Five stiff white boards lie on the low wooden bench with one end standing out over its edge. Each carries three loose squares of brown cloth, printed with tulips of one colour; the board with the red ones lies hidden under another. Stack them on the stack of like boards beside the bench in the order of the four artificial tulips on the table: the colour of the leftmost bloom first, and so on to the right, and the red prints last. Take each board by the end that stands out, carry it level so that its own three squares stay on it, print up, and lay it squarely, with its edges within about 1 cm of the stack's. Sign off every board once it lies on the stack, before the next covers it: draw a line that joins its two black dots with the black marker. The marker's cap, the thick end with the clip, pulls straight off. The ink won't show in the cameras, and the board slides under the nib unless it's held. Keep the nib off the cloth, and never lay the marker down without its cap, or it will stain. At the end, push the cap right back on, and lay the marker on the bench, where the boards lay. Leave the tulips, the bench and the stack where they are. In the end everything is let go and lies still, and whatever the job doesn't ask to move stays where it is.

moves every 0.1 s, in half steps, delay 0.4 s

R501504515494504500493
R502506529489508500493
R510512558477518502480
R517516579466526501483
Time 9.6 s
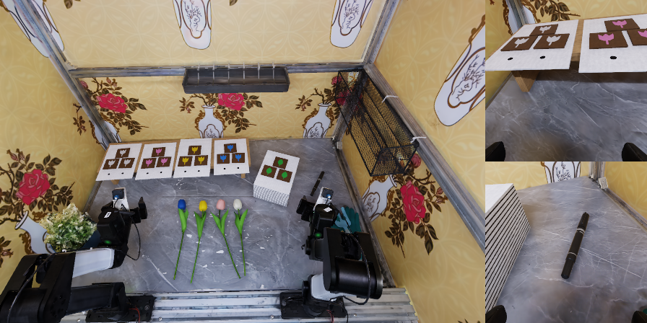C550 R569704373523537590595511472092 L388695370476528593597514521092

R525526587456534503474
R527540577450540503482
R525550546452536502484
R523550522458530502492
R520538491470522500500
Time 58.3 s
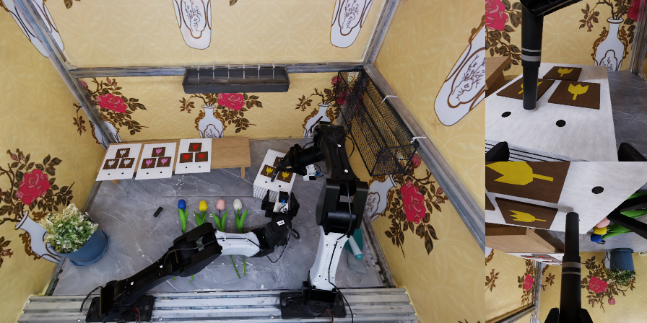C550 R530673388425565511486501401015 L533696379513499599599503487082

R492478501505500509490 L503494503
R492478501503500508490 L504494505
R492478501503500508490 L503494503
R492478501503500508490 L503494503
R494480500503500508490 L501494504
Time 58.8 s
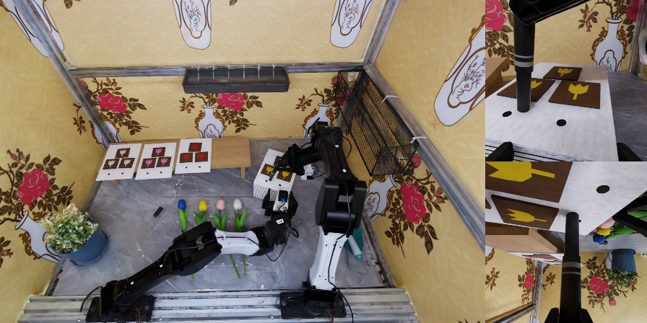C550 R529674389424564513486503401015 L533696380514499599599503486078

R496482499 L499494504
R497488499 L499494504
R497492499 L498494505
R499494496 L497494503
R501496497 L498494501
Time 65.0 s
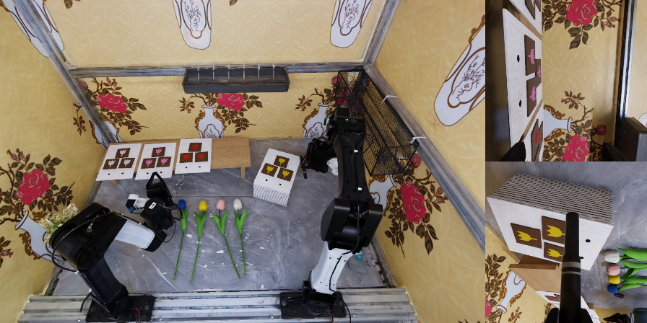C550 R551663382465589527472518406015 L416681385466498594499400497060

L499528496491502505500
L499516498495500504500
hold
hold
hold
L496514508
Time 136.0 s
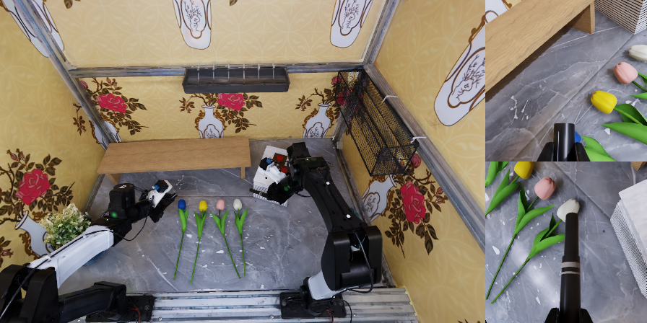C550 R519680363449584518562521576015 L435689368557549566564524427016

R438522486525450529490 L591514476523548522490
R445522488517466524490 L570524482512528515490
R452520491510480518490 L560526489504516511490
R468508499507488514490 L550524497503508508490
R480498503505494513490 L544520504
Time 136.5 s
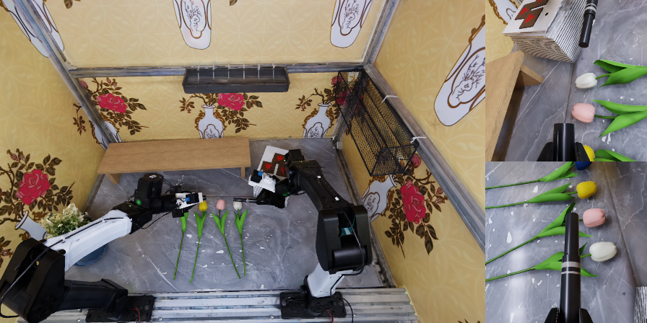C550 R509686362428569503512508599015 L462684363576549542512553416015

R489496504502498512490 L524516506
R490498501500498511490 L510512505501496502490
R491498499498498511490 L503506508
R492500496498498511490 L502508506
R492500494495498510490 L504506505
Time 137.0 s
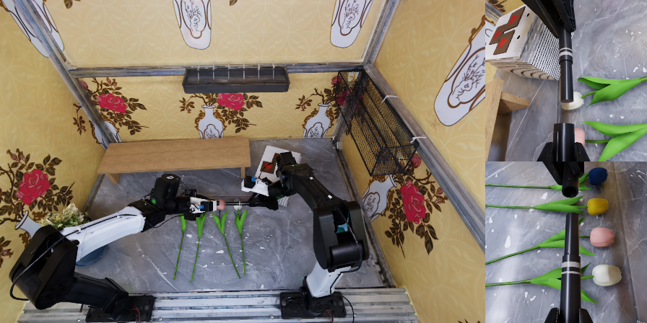C550 R503688361425566501501500600015 L472687360578552534498556417015

R492500494495498510490 L504506505
R494500494494498508490 L504506505
R496504495496498506490 L504506505
R499506496 L503508503
R499506498 L503508501
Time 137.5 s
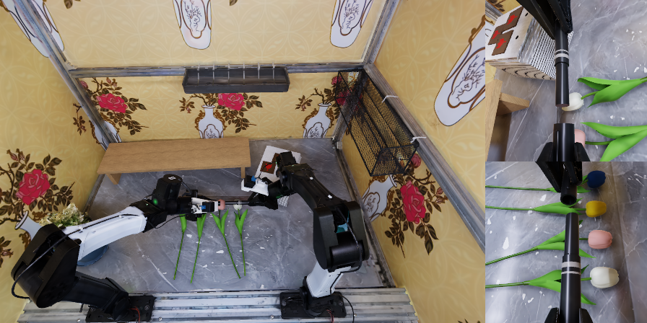C550 R503688361424565501500499600015 L473687361578553535498557418015

L502508499
L501506497
L501504497
L499504498
L499504498
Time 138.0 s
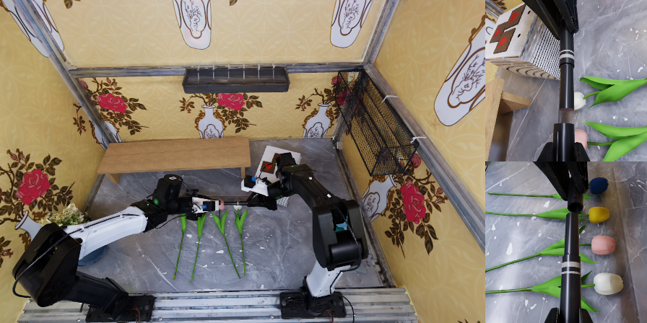C550 R502688361421562499499501600015 L473688361577552536500557418015

L499504498
hold
hold
hold
hold
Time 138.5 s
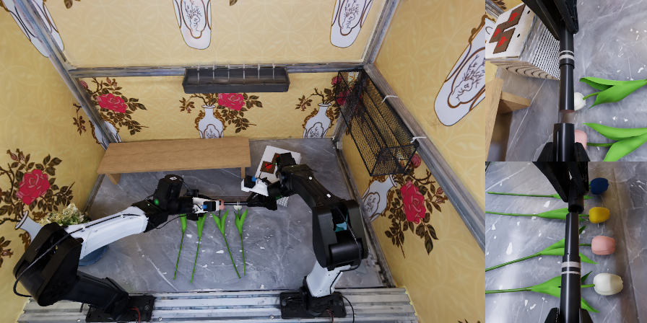C550 R502688361421562499499500600015 L473688361577552536500557418015

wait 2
R503498503 L499500498
R504496505501502502490 L499498498501502497490
R506496504 L501496497
R506492504501502504490 L503494497501504496490
R499492503 L509492495501504496490
R493494498501498504490 L512492492501506496490
R488494496 L515494488
R485494495 L515494488499504496490
R480494492499498503490 L517496488
R478494491497496503490 L516496490497500497490
R478494491 L517496488
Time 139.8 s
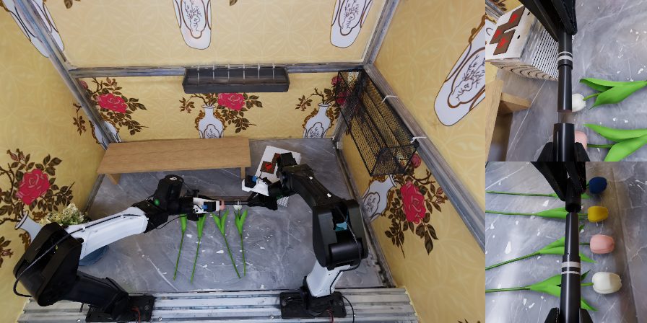C550 R502688361421562499499500600015 L474688361578552536500557418015

R478492493 L518496490497498497490
R476494494496500501490 L518496490
R474494492 L518496490
R473492490497498503490 L518494490499498496490
R471490489497496503490 L521492486
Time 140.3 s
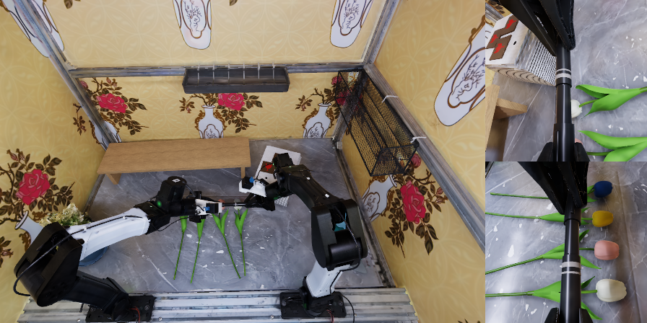C550 R500688360421561497497501600015 L476688359578552535500556417015

R470490487498496505490 L522490486
R471488491498496505490 L519490489499502496490
R469488490500494506490 L521488488
R469486490500494506490 L521488486500502494490
R471486491501494508490 L519486489500502494490
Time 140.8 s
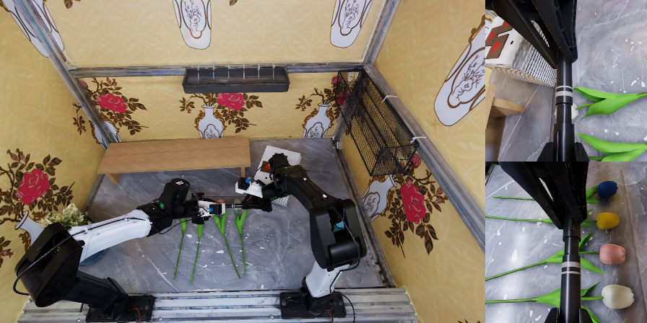C550 R497688358422562495497504600015 L478688358577553536502555416016

R469486490501494508490 L521486488500502494490
R471484491501494508490 L519486489502504493490
R474484492501496508490 L518486491502504493490
R482486496500498506490 L511488496502504495490
R489488500500500506490 L506488500
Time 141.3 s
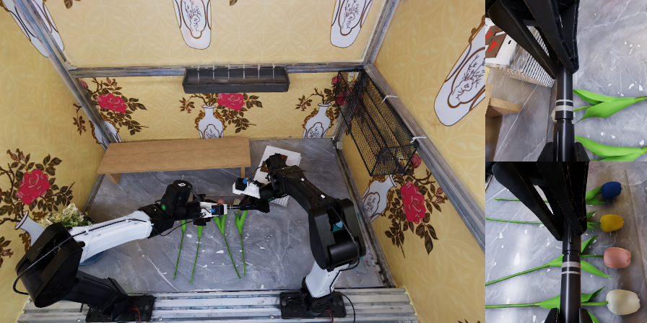C550 R495689357422563494496505600015 L479689357576554537504553415016

R497490503501500504490 L501490502503504497490
R505492507501502504490 L495494504504504499490
R507494508501504502490 L494494506
R510494509 L491496505503504501490
R504494505503502501490 L496496501
R496494501 L501496497
R497494503 L499496498
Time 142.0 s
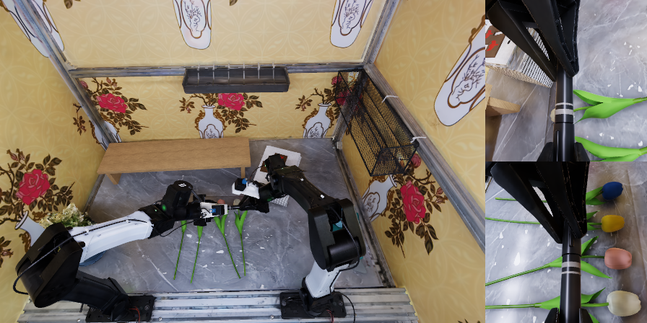C550 R495689357423563494496505600015 L479689357576554537504553415016

R501494504 L498496501
R501494504 L496496501
R501494504 L498496501
R501494502 L498496501
R501494502 L498496501
R501494502 L498496501
R501494502
R501494502 L500496500
R501494502
R501496502
R503496501
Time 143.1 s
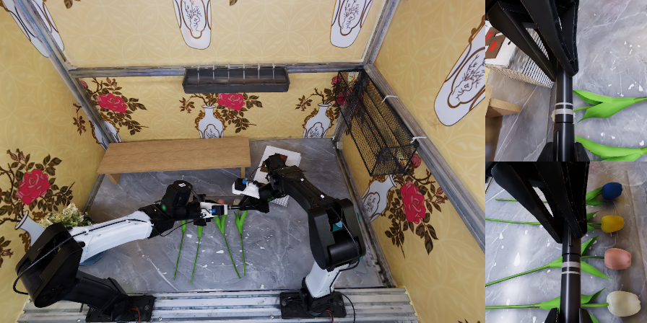C550 R495689357422563494496505600015 L479689357576553537503554416016

hold
hold
hold
hold
hold
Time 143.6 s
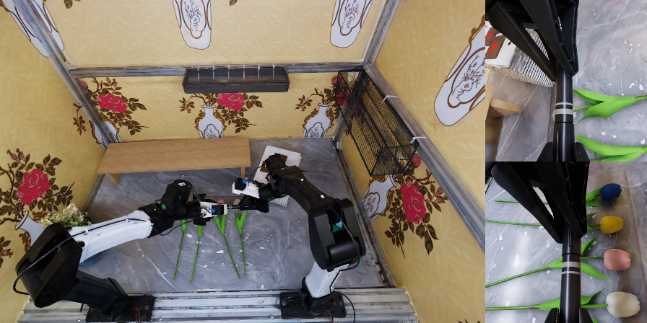C550 R495688358422562494497505600015 L479688357576554537502554416016

hold
hold
L499500498499500498514
L499502498499500498507
L499500498500500500506
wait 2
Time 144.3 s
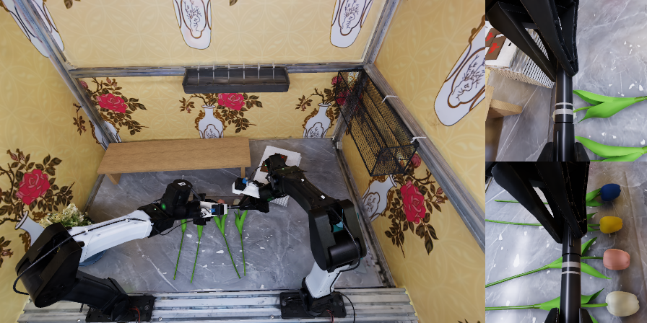C550 R495688357422562495497505600015 L479688357576554536502554416016

hold
hold
L496502501500498500521
L497502503500498500521
L499502503500498500512
L499502503
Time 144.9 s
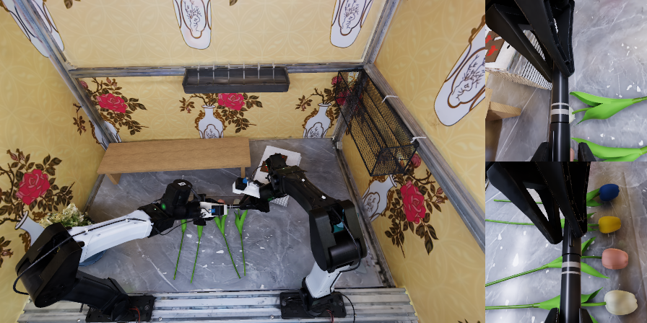C550 R495688358422562495497504600015 L480688357577553535501554416023

L499502503
L499500503
L482494496
L466488489
R498486518503508501490 L433472479499496498500
R498472535505516502490 L415458469499496496500
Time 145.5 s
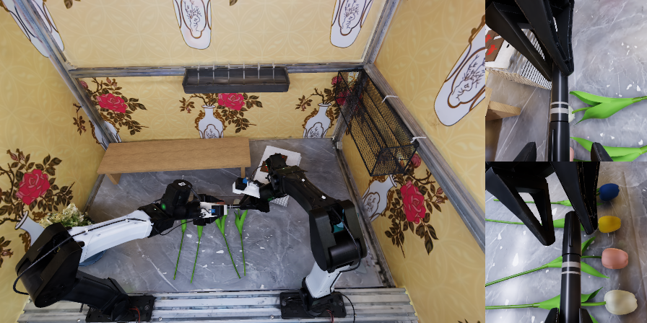C550 R495688358422563495497504600015 L479688357577554535501554416043

R494450572507538502490 L403460473491478486500
R492430603507556502490 L402472480481462477500
R487434630507566502490 L401494491470442464500
R481446645503570501490 L401498503463428456500
R473470650499564503490 L401496514461418450500
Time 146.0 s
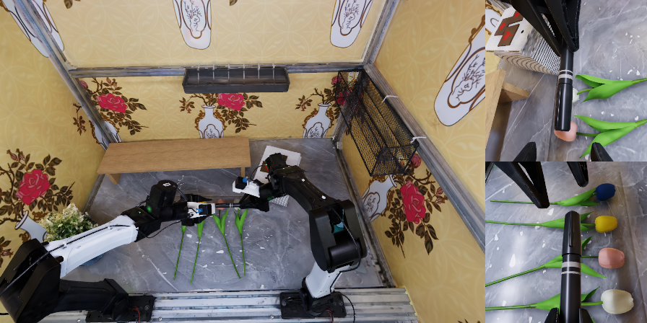C550 R495687360422563498500503600015 L468683356575552542509555417043

R461492652496556501490 L401482525464410447500
R454514652494548502490 L398480530466408446500
R451518649496542501490 L394484529467408448500
R449518648499538503490 L411482525474424456500
R448516646501534502490 L431480520479440465500
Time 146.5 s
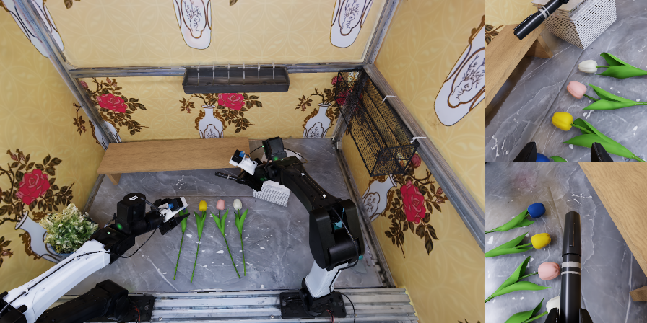C550 R492677382427563527534498594015 L447682354564546562552535422043

R450520639501532502490 L462494512486464478500
R451526630499530503490 L481502507489480487500
R463544598496524501490 L491498505495490493500
R471560574494520500490 L495494504497494497500
R482582540490514497490 L498492505
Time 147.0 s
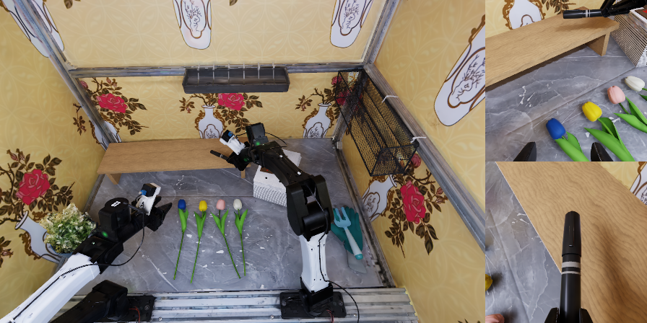C550 R482681410435563541553499585015 L431678358541542581588505452043

R488592526490510497490 L498492505
R493572515494506500490 L499490504
R495550515499506503490 L500488506
R496526512501506504490 L500488506
R496510512503506503490 L500488506
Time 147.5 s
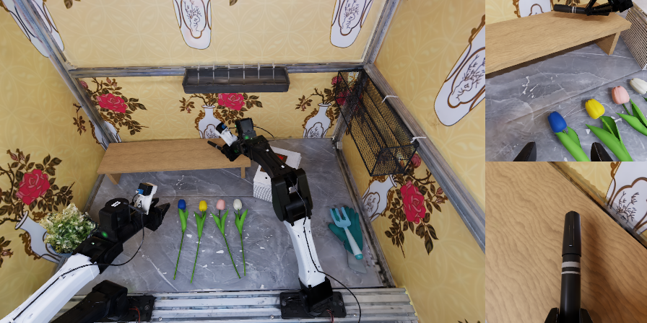C550 R476689426440564547562500579015 L429679358538544581591500458043

R497510510 L501488504
R499510509 L501494502
R498510507
R498510507
R498510507
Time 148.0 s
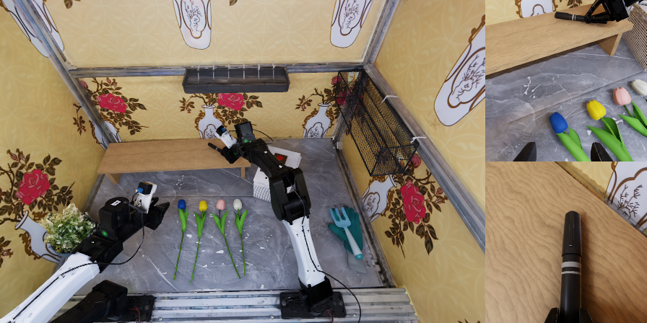C550 R476693427440564548562500578015 L429678358537544582591500459043

R498510507
R498508507
R498508505
R496508501
R496508501
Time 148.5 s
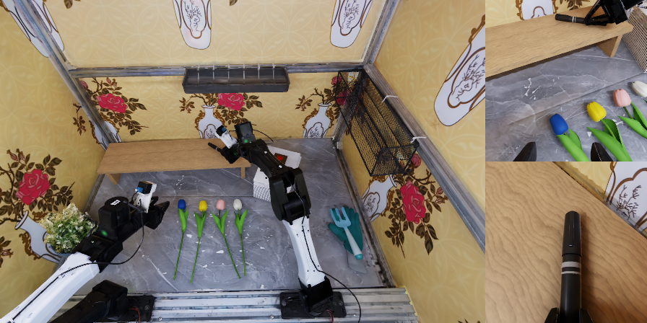C550 R476693428440563549563500578015 L429678358537544582591500459043

R496510499
R497508499
R500508500
R500508500
R500506500
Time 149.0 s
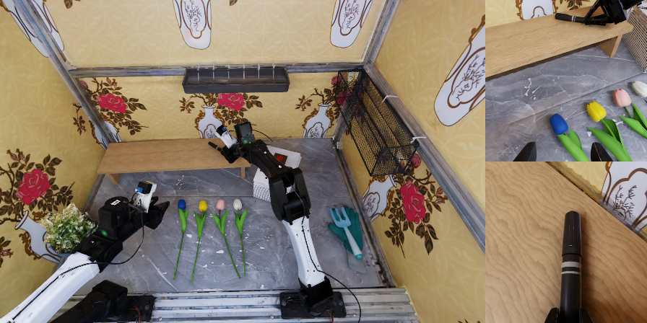C550 R476693428441563551565500576015 L429678358537544582591500459043

R499506498
R499506498
R499506498
R499506498
R501506497
R501506497
R501506497497498499514
R499506498497498499506
R501506497
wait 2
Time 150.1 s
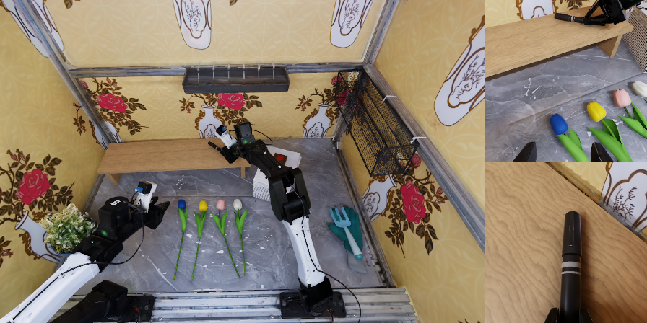C550 R475693429441562551565499576015 L429678358537544582591500459043

hold
hold
R502500499499500498519
R502500499499500498520
R502500499500500500512
R503500503
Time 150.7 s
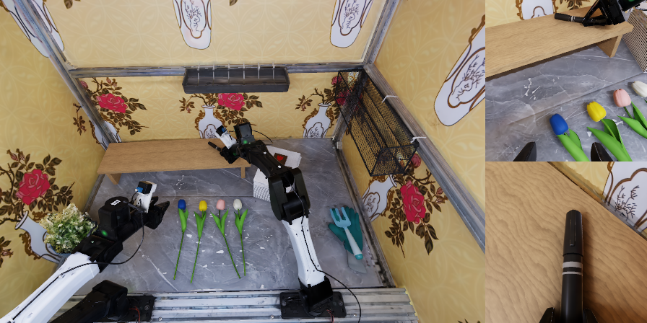C550 R475694429440562550564500577021 L429678358537544582591500459043

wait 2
R511478494
R521456488
R542424468
R565394449
R588370431
R593350427510500505500
R573360438513498508500
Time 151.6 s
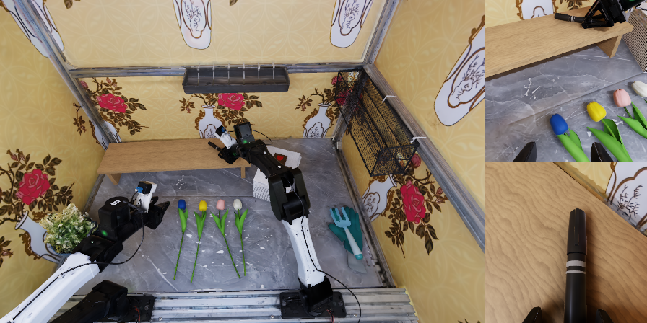C550 R475693428440563549563501577040 L429678358537544582591500459043

R548382451513496508500
R517424471511494507500
R500460483506494506500
R496470489506494506500
R495464491508494506500
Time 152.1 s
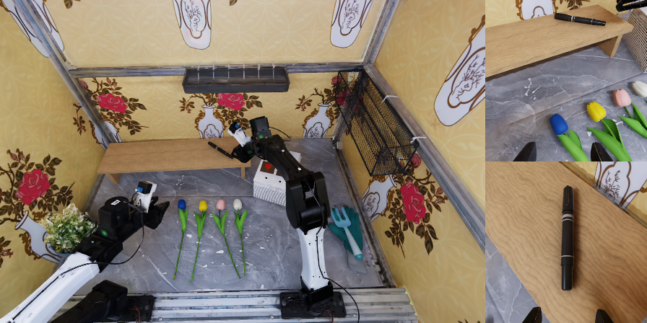C550 R491679417443567549566502575040 L429678358537544582591500459043

R495462493508494506500
R495462493508496506500
R496462495509496507500
R494460496511496507500
R495460498511496507500
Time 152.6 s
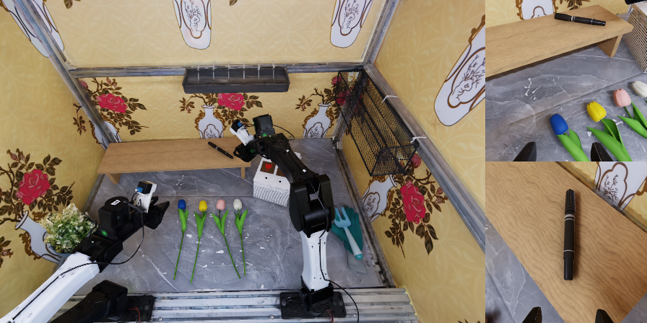C550 R493677415443567548565502576040 L429678358537544582591500459043

R497460499510498505500
R498462501510498505500
R501472502508500504500
R501486502
hold
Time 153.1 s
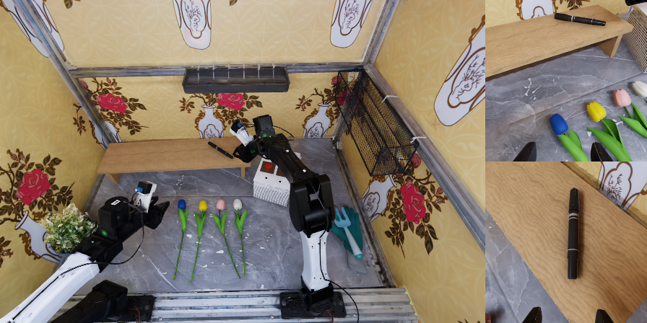C550 R492677414441566547564503577040 L429678358537544582591500459043

R503508501
R503510501
R503510501
R503510501
R503508501
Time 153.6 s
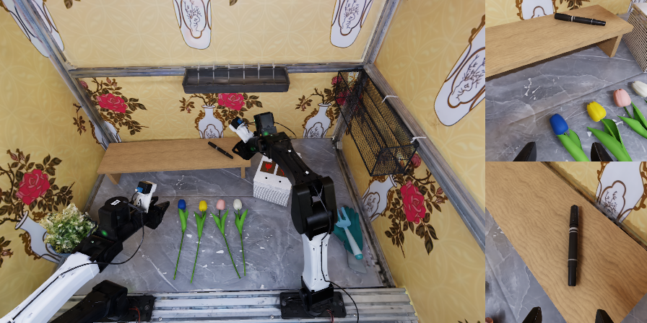C550 R492671414439562549563500577040 L429678358537544582591500459043

R503508501
R501506502
R501506502
R501506502
R501506502
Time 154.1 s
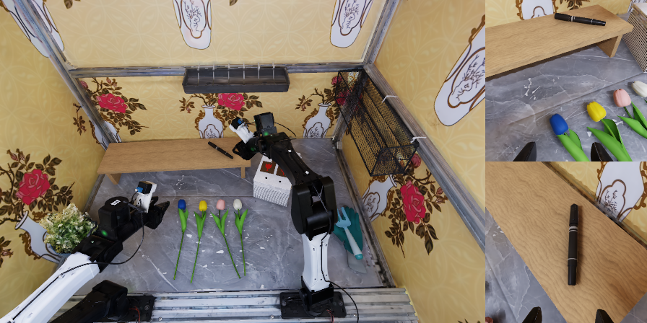C550 R492671414440563549563500577040 L429678358537544582591500459043

R501506502
R501506502
R501506502
R501506502
R501506502
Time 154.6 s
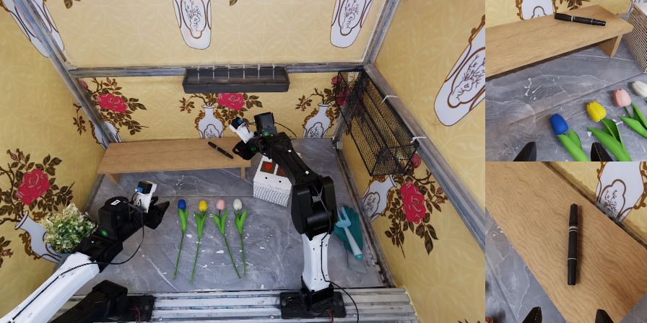C550 R492671414440563549563500577040 L429678358537544582591500459043

R501504502
R501506502
R501504502
R501506502
done
